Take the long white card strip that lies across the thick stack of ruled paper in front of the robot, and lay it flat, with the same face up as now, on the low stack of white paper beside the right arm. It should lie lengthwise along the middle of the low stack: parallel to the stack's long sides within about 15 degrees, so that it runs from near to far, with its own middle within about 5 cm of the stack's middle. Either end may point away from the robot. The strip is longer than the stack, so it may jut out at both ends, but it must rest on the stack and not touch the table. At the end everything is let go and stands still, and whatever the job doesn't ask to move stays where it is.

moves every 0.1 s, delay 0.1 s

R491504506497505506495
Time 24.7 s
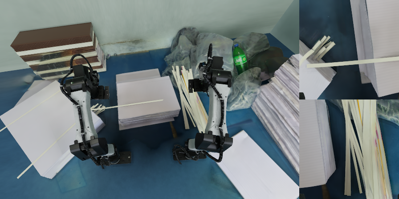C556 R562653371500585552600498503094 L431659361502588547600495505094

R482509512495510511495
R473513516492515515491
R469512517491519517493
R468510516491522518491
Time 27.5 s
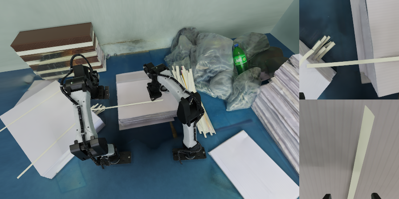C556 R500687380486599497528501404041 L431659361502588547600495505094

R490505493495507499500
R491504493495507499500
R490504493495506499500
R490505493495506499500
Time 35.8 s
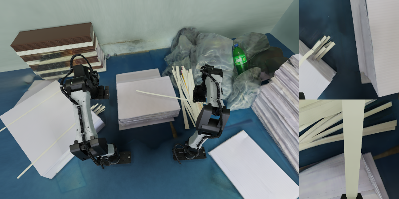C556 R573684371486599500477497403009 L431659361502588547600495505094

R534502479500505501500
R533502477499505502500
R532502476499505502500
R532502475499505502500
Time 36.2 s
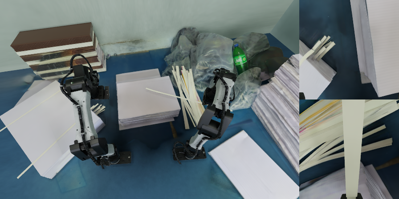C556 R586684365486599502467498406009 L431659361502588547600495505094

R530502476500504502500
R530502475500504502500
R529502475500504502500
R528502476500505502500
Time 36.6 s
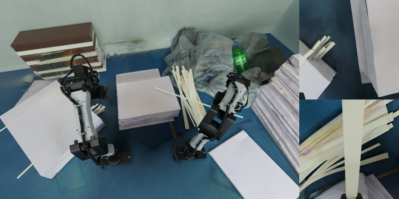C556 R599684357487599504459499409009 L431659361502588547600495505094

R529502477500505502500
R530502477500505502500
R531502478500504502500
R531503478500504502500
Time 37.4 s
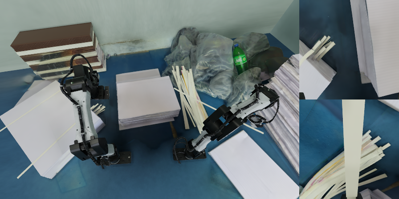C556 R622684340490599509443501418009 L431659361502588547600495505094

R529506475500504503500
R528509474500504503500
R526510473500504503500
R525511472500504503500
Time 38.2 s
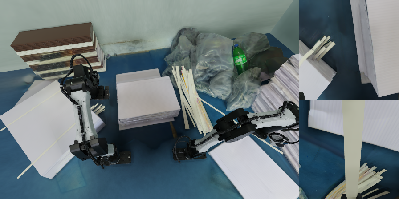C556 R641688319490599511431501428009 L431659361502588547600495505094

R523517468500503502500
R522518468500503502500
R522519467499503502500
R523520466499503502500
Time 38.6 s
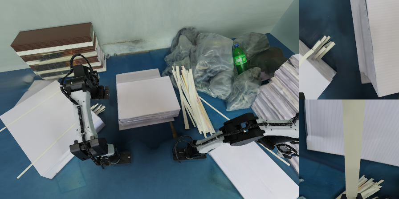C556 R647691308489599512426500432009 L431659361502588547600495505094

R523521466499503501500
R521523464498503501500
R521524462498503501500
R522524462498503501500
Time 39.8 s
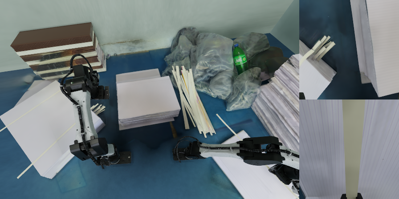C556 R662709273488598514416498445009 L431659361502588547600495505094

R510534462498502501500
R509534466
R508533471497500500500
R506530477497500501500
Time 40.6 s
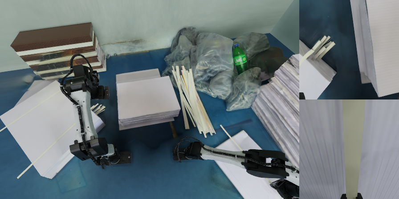C556 R664721259488598514414497449009 L431659361502588547600495505094

R503520489498500500500
R503521490
R503522491
R501525493
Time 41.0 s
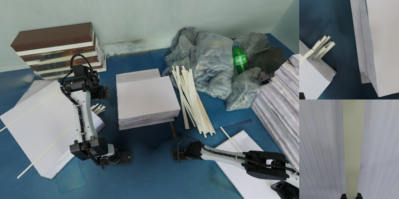C556 R665722257490599513414498449009 L431659361502588547600495505094

R499524494
R498523496499500503500
R497521496500500504500
R497520497500500504500
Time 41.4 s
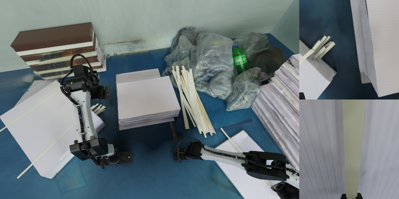C556 R666723257491599512414499449009 L431659361502588547600495505094

R497520497500500504500
R497517497499500503500
R498513497
R499508497
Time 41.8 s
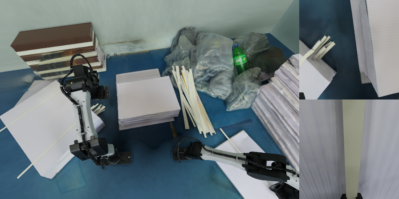C556 R665727256489599513414497449009 L431659361502588547600495505094

R499506498
R498505499
R498504500
R498504500
R498504500
R498503500
R498504500
R498503500
R498503500
R498503500
R498503500
R498503500
R498503500500500501532
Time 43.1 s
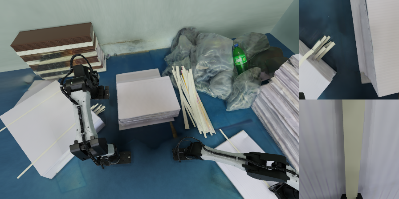C556 R666727256489599512414496449009 L431659361502588547600495505094

R498504500500500501532
R495504498499500503519
R487505494499501506500
R487504494499501506500
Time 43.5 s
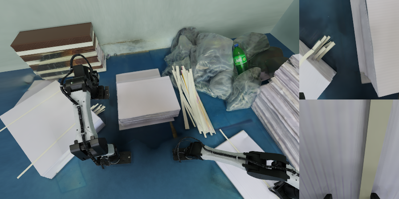C556 R668727257493599513414501448039 L431659361502588547600495505094

R487504494499501506500
R486490494499501506500
R486476495499501505500
R484462496501501503512
R486450501503500499512
R483444508504499496515
R481437513504499494509
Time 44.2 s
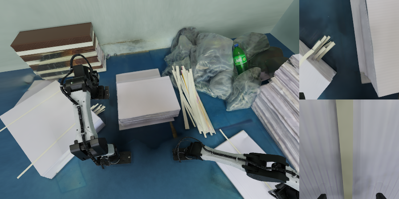C556 R664723254489598513414497450055 L431659361502588547600495505094

R486441514504499493505
R492451513503499493500
R495468512504499496500
R495478512505499498500
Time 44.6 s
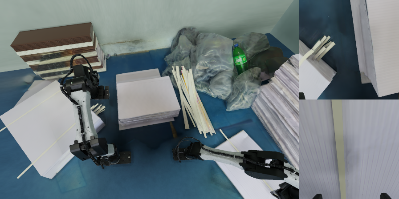C556 R662713254493599512414500449059 L431659361502588547600495505094

R496479512505500498500
R497479512504500497500
R498479509503500497500
R500481506501500497500
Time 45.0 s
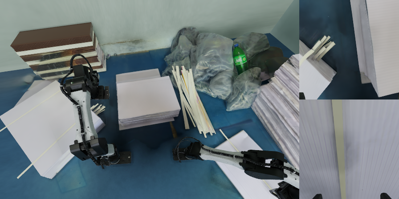C556 R661711256493598516414502449059 L431659361502588547600495505094

R500486504
R502493501
R503498500
R503499499
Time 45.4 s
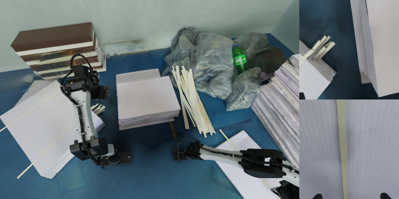C556 R660708257494598517414503449059 L431659361502588547600495505094

R502500499
R502500498
R502500498
R502500498
R502500498
R502500498
R502500498
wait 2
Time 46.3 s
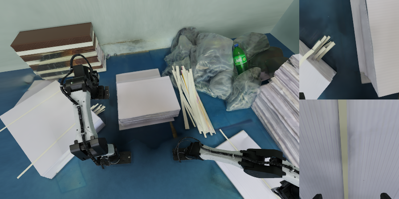C556 R661707257495599516414504449059 L431659361502588547600495505094

hold
hold
hold
hold
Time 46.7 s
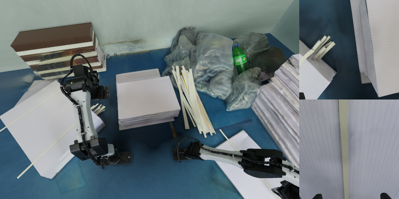C556 R661707257495599516414504449059 L431659361502588547600495505094

hold
hold
hold
hold
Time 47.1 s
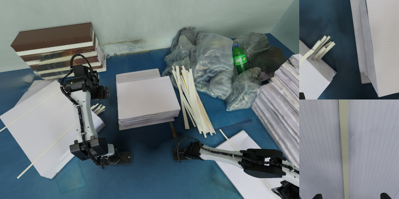C556 R661707257495599516414504449059 L431659361502588547600495505094

hold
hold
hold
hold
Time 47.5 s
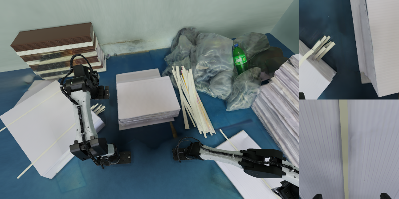C556 R661707257495599516414504449059 L431659361502588547600495505094

done
